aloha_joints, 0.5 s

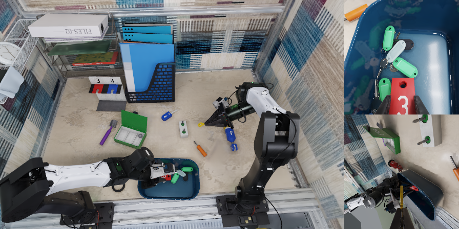R joints -6 101 77 -83 -59 -3, 286 -190 170, -8 86 -50, -27 -50 -82, 3. L joints -62 76 29 -4 12 24, 115 7 51, 8 -65 -75, -100 -3 -8, 30. Camera -148 -19 889, 56 -3 -83, -6 -100 0
[-1.083, 1.318, 0.510, -0.077, 0.211, 0.422, 0.32, -0.101, 1.770, 1.350, -1.454, -1.029, -0.055, 0.03]

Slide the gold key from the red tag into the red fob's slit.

[-1.085, 1.311, 0.510, -0.076, 0.204, 0.422, 0.00, -0.103, 1.775, 1.350, -1.460, -1.025, -0.055, 0.00]
